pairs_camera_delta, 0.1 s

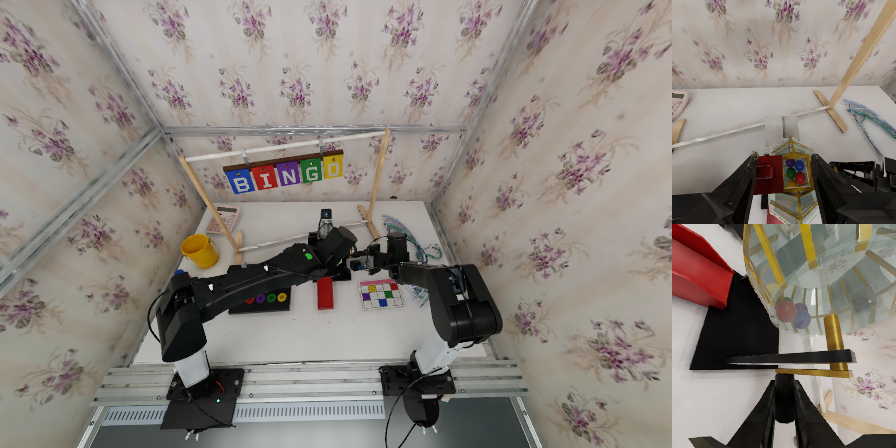R 76 121 827, -73 -5 68, -5 -99 -13, 18. L -31 35 710, -3 -37 93, 100 0 3, 55. Camera 791, 1 -64 -77

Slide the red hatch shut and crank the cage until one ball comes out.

R: position x=+0 y=+2 z=+1 rotation rx=-0.6 ry=+0.3 rz=+0.0 grip=-5 | L: position x=+24 y=+7 z=+2 rotation rx=-0.7 ry=+0.8 rz=+0.8 grip=+1
